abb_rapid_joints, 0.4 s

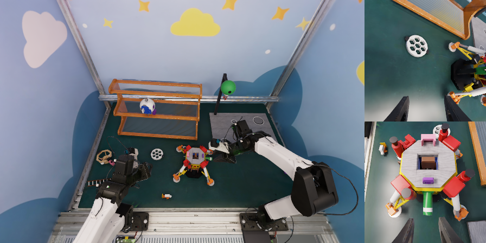R joints 19 84 59 -45 -38 -61, 256 -106 140, 4 66 -75, 100 -7 -1, 32. L joints -13 33 23 -34 10 -31, 207 227 122, 66 -33 -68, 6 -88 48, 48. Camera -138 74 882, 64 -2 -77, 0 -100 2
T_ROB_R: MoveAbsJ [18.7,83.9,58.7,-44.9,-37.9,-60.7], vmax, fine, tool0;
T_ROB_R: g_MoveTo 32.2;
T_ROB_L: MoveAbsJ [-12.7,32.9,22.9,-33.8,10.4,-31.3], vmax, fine, tool0;
T_ROB_L: g_MoveTo 48.2;

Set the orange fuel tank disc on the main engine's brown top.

T_ROB_R: MoveAbsJ [18.4,83.5,59.5,-45.3,-38.8,-61.3], vmax, fine, tool0;
T_ROB_R: g_MoveTo 33.2;
T_ROB_L: MoveAbsJ [-16.2,43.0,31.4,-51.3,-10.6,-60.4], vmax, fine, tool0;
T_ROB_L: g_MoveTo 62.3;
